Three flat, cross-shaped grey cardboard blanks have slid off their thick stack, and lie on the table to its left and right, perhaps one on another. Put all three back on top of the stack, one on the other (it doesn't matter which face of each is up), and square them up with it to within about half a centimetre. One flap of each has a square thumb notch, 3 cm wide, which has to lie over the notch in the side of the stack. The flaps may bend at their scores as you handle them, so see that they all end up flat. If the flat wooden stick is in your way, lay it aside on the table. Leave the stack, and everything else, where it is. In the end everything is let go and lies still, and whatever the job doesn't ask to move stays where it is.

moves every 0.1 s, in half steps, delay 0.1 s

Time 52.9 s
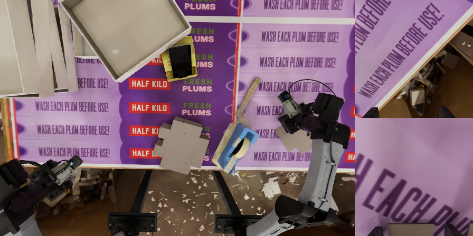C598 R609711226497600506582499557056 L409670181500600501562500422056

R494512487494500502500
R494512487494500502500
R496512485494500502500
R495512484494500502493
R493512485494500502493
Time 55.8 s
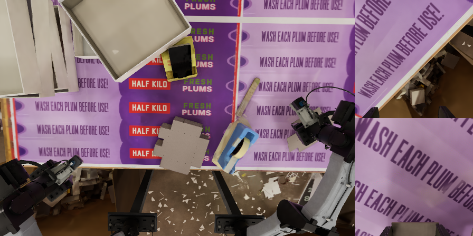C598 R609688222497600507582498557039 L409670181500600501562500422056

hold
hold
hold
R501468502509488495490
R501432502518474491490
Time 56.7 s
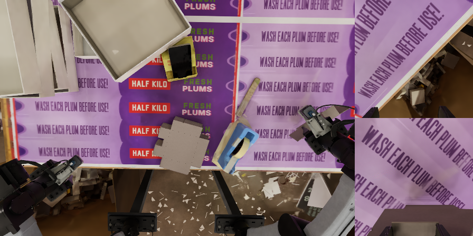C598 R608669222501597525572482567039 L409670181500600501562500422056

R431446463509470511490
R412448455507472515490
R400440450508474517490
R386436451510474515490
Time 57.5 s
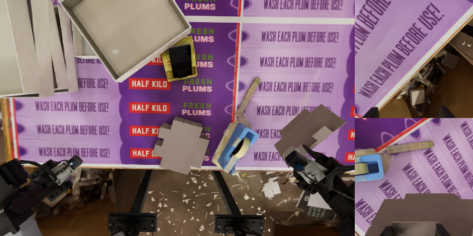C598 R583640208486589544554470579039 L409670181500600501562500422056

R414496461494486515490
R441514475489492512490
R439518472489492512490
R430518467486490511490
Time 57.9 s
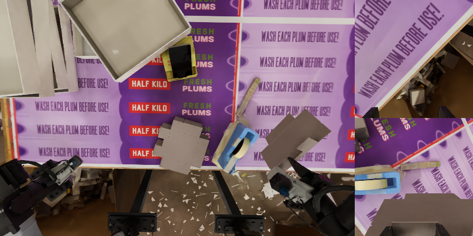C598 R572634203479586546549468582039 L409670181500600501562500422056

R413512460487488513490
R436512469489492512490
R438520468486492511490
R431528466482492509490
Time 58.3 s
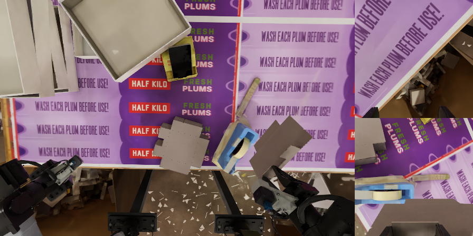C598 R561632197472585545544470584039 L409670181500600501562500422056

R413530460480488511490
R434528469482492509490
R437526466482494509490
R431530463478492508490
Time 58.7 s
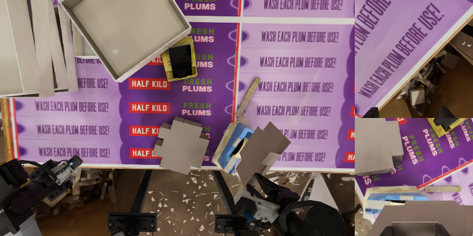C598 R551632192466585541539473588039 L409670181500600501562500422056

R418534456475488507490
R417542454472490507490
R424550456471492503490
R433550462470494501490
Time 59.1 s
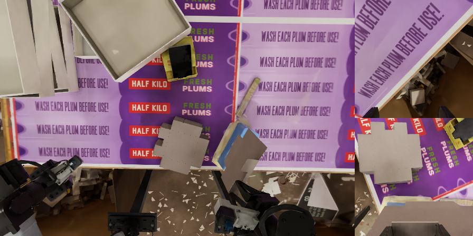C598 R538633186461586533533480592039 L409670181500600501562500422056

R454544475476498499490
R469552481473500496490
R475560485472500494490
R476564486472500491490
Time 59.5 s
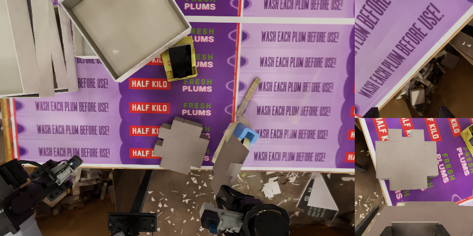C598 R531635182458587526530486594039 L409670181500600501562500422056

R478566489472500491490
R482564494474500490490
R485562497474502490490
R485564497476502489490
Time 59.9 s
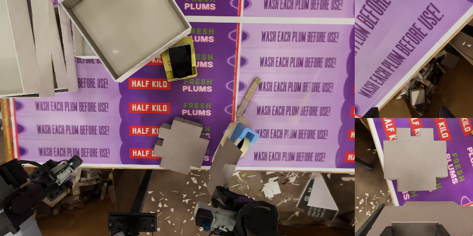C598 R529638180459588522528490595039 L409670181500600501562500422056

R486564496474500487490
R486564496474500487490
R489560499476500489490
R492552499480502491490
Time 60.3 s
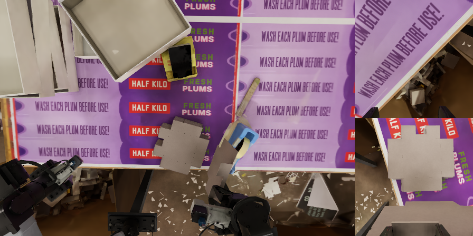C598 R527641179460590518527493596039 L409670181500600501562500422056

R494550499481502489490
R493548498482502491490
R494546499482502491490
R494546499482502491490
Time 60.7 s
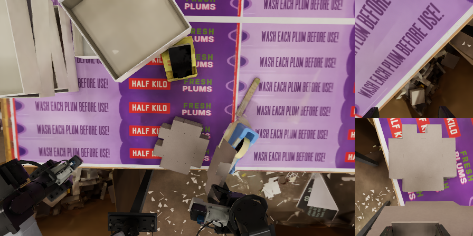C598 R527642179460590516528495596039 L409670181500600501562500422056

R496536501487502493490
R499524498491500495490
R502510499
hold
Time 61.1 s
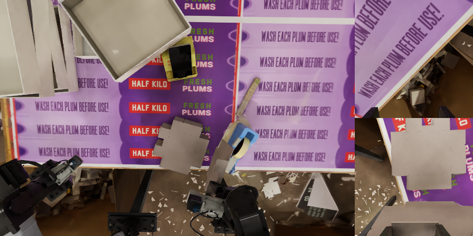C598 R526647179463592511528500596039 L409670181500600501562500422056

hold
hold
R500530503496498485490
R499560506492498471490
R495578507489498460490
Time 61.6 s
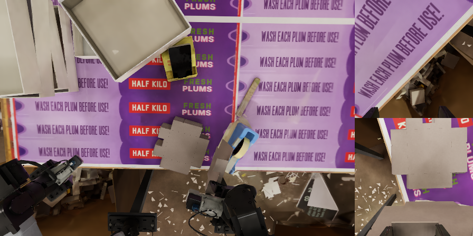C598 R526649179467594509527500596039 L409670181500600501562500422056

R499578511490500459490
R493558513495502468490
R486540514498502476490
R468518518501502489490
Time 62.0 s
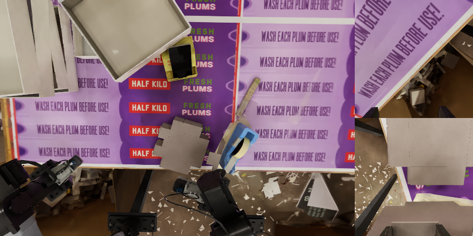C598 R523662180485599501525503597039 L409670181500600501562500422056

R452500523506504498490
R433478531510504510490
R420464534512504518490
R442468527510504515490
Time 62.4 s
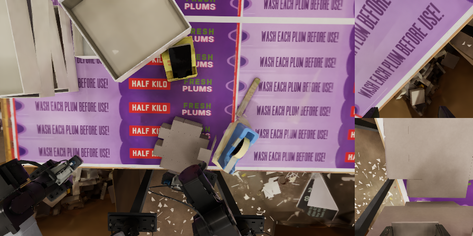C598 R515665182488599501524502597039 L409670181500600501562500422056

R438478522507504515490
R426484526505504516490
R435486522504502515490
R432500521504502512490
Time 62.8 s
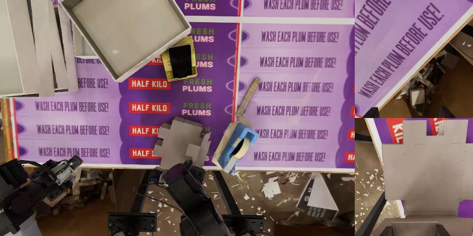C598 R506664186483599503525501597039 L409670181500600501562500422056

R429508527503502510490
R431508525505502509490
R435524524504502505490
R438534525503502503490
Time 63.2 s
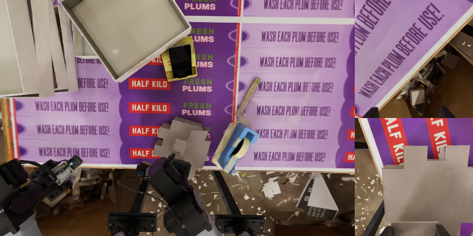C598 R496668188483598503525502597039 L409670181500600501562500422056

R442534527504502502490
R449542526504502499490
R458542524505502496490
R462538523506502495490
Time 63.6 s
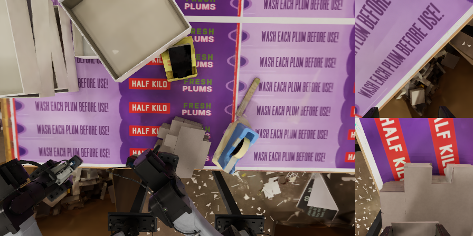C598 R489676190485599500525504597039 L409670181500600501562500422056

R471526521507502497490
R480520516506502498490
R486512514506502498490
R489510514506502498490
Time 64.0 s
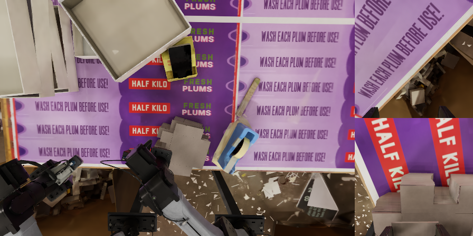C598 R485685191490600499525503597039 L409670181500600501562500422056

R490510513506502498490
R490510510
R490508510506500501490
R490510510504500499490
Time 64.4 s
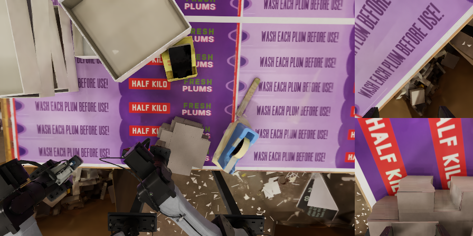C598 R484687192492600500526502597039 L409670181500600501562500422056

R493516508
R493516508
R493506508
R495502507
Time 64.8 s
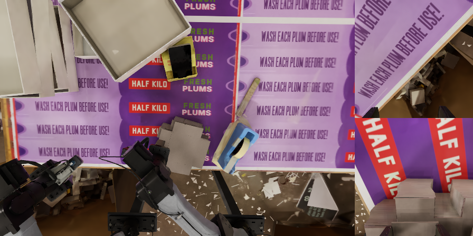C598 R484689192493600500525502597039 L409670181500600501562500422056

R495504507
R495502507
R495502507
R497502505
R495502504
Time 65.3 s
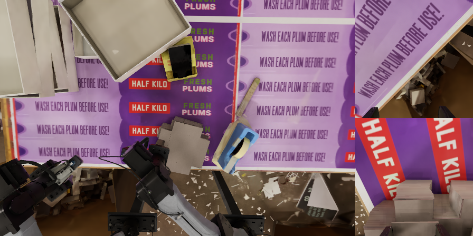C598 R483689192493600500526502597039 L409670181500600501562500422056

R497502503
hold
hold
hold
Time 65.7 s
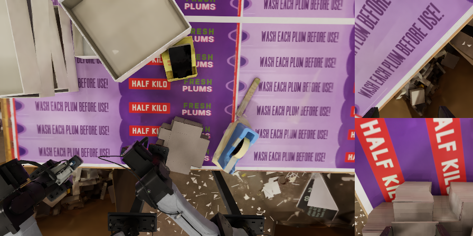C598 R483690192493600501526501597039 L409670181500600501562500422056

hold
R496504501500502497490
R494508499
R493512498
R496506498
R497508500499502498490
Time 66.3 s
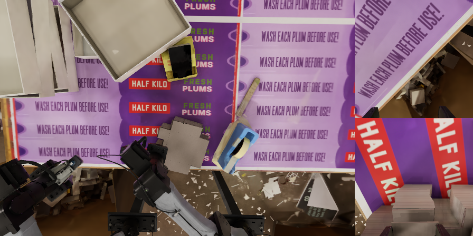C598 R482691193494600501526500597039 L409670181500600501562500422056

R497514500
R497512500
hold
hold
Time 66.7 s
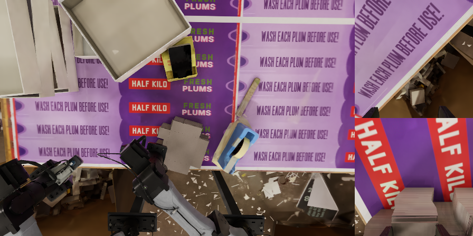C598 R482694192495600500526501596039 L409670181500600501562500422056

hold
hold
R500498500500502500518
R500498500502502499518
R500498500502500499512
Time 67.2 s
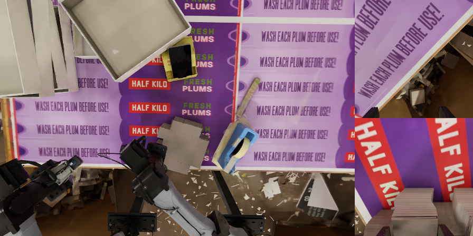C598 R482694193495600500527501596049 L409670181500600501562500422056

hold
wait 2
R498490501501500502500
R497484503503500503500
R496454501506500508500
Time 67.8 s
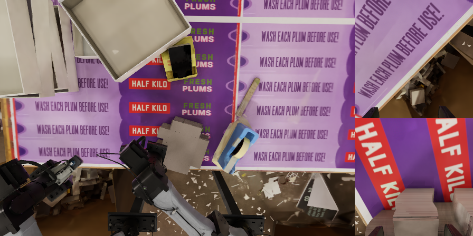C598 R481693192495600501527500596055 L409670181500600501562500422056

R497426500509500511500
R497432500509500511500
R497444503509500511500
R499460498506500508500
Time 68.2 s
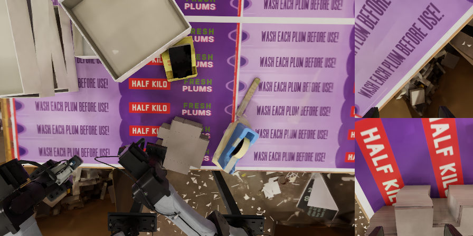C598 R481689193493600503527499596055 L409670181500600501562500422056

R500462500505500506500
R502462499505500506500
R502460499505500506500
R500464500507500505500
R500470500504500505500
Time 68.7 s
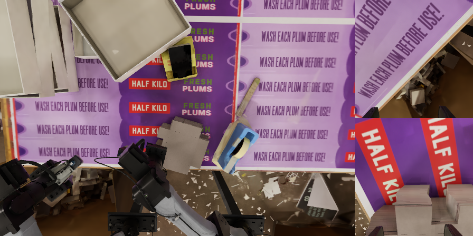C598 R481687193492600504527498596055 L409670181500600501562500422056

R502484499
hold
hold
hold
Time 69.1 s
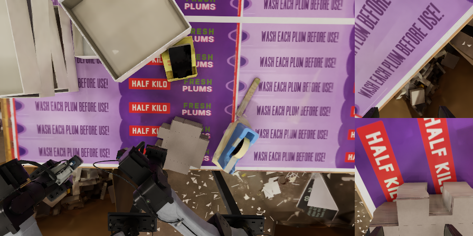C598 R481684193490599506527497596055 L409670181500600501562500422056

R530502499502500499500
R560502498
R586502492
R576502498502500499500
R578512501
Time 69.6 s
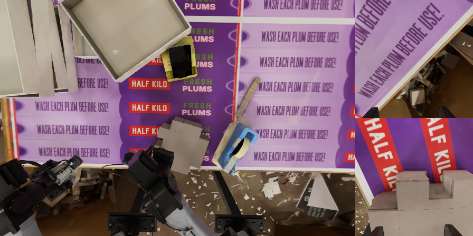C598 R486683191489599507527496596055 L409670181500600501562500422056

R580520497499496496500
R592522493498496494500
R573516498
R573514498
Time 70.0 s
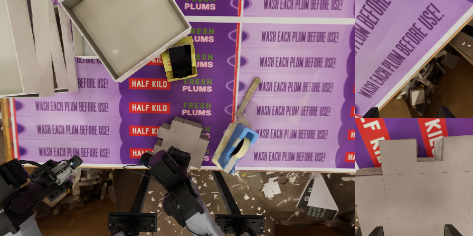C598 R501682191489599509529494596055 L409670181500600501562500422056

R576520495500494497500
R587524494499494496500
R586528495496494495505
R575530494495494497505
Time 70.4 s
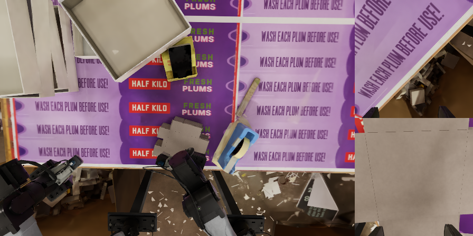C598 R513682191490599511529492595056 L409670181500600501562500422056

R555532492495494497500
R541540490492494496500
R529542492489494496500
R523540494489496496500
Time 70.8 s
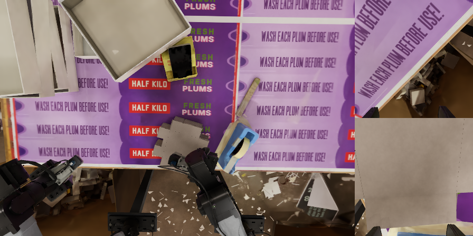C598 R521684191491599511528492596060 L409670181500600501562500422056

R515542493487496497500
R511548491486498496500
R508552491485498494500
R508554491485498494500
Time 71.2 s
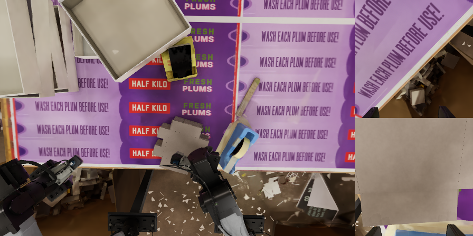C598 R523685191492599510527493596060 L409670181500600501562500422056

R508558491483498495500
R508564491482498494500
R508568491481500492500
R508568491481500492500
R508560491482500494500
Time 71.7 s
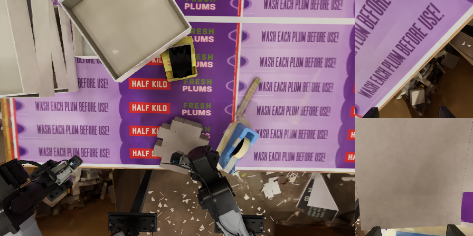C598 R523687191492599508526494596060 L409670181500600501562500422056

R508552491485500494500
R508548491486500496500
R508548491486500496500
R508548491486500496500
R508548491486500496500
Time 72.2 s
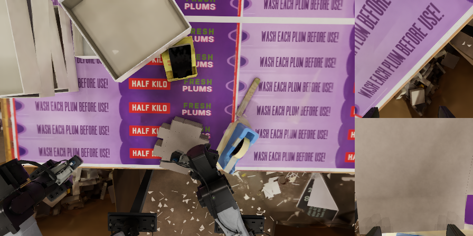C598 R523689190493600506526496596060 L409670181500600501562500422056

R507540492487500497500
R505524496493500498500
R502508499
hold
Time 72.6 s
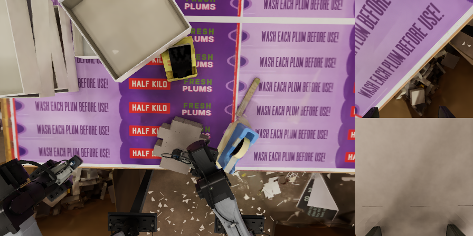C598 R524694189495600501527500596060 L409670181500600501562500422056

hold
R500496500501498502500 L526504513497510500486
R500490500 L553508527497520500486
R498486501504500502500 L573512536496526498493
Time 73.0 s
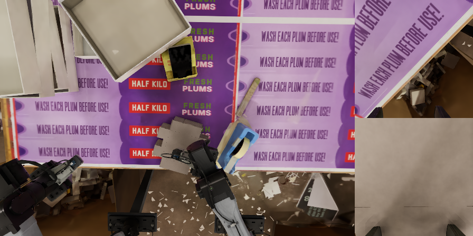C598 R524694189495600501526500597060 L410670182500600501561500421045

R498484501 L560514529496522498500
R498470501508500504500 L558518527496520498485
R497456503511500507500 L565520530496522498485
R497444503515500509500 L579522537497528500493
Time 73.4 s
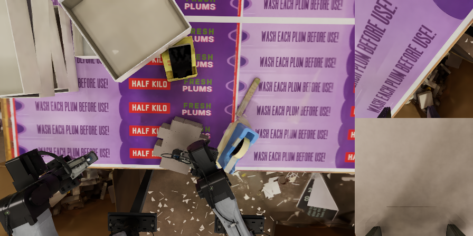C598 R524694189495600501526500597060 L420671187500600500550500414031

R497442503516500507500 L561518528497522500500
R517436499511506507500 L559518525496520498485
R536438497503512507500 L562518529497522500485
R552434494499518508500 L577518538497528500493
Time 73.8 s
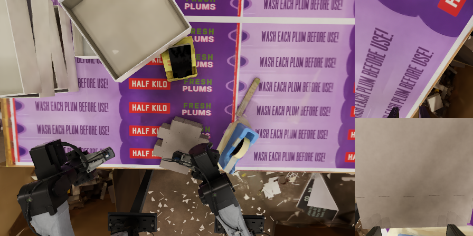C598 R525690189493600503527499596060 L431673192501600499539499408016

R536438499503514507500 L560512533500522500500
R534432501509514508500 L557506536503522500493
R538426500511514507500 L562502542506522501493
R553420498511520507500 L577502551506528501500
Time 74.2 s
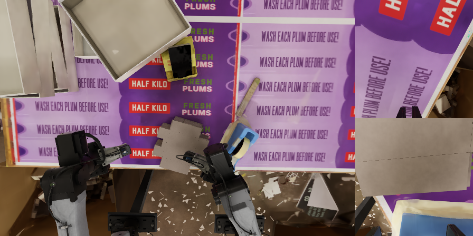C598 R532687188492600499534503594060 L440677195501600496529496404007

R538430503512516506500 L561502541506522501500
R538432503512516506500 L558502540506524501500
R546432499512518506500 L562502542506526501500
R560424498514522504500 L576504549506530501500
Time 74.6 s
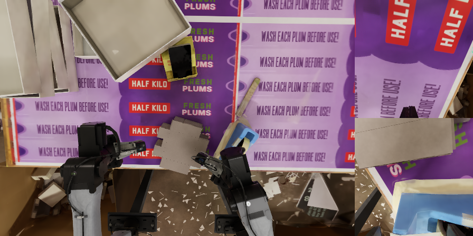C598 R542681186491600499544505590060 L451678202500600497515497401002

R545430502515518503500 L563504536503524500500
R544434500515516503500 L562504535504524499500
R550436498513518503500 L564502538507526499500
R564430497513524503500 L578504542507530499500
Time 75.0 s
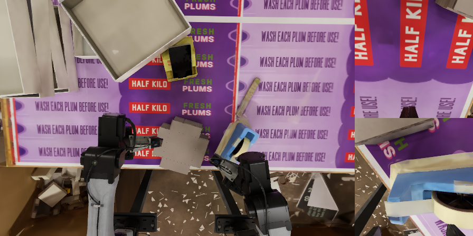C598 R551676185491600500553505585060 L461680208500600499502499400002

R545434502515516503500 L565502532504524499500
R548434502517516502500 L565506530503524500500
R557434497516518500500 L568508530504524499500
R569432496516522500500 L578510532507526499500
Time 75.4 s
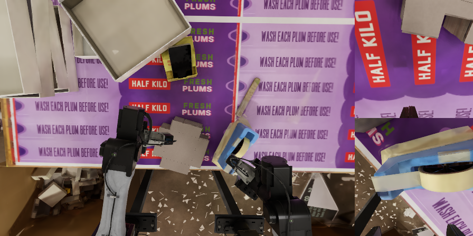C598 R561672184490600501562505578060 L472682214501600501490501401002

R573428495517524499500 L577516525503524500500
R572428493517522499500 L572518522503520500500
R567430494517520499500 L562518519503516500500
R542442497516512497500 L543510512503512500500
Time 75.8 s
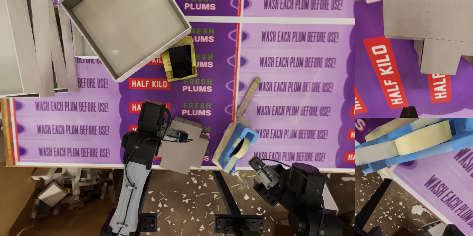C598 R574666182490599503573505568060 L483685218501600502479502402002

R518452501516504497500 L538514505500510500500
R502458499513500497500 L534518504498508501500
R500460500513500497500 L534520504497506503500
R500460500513500497500 L528524500496504501500
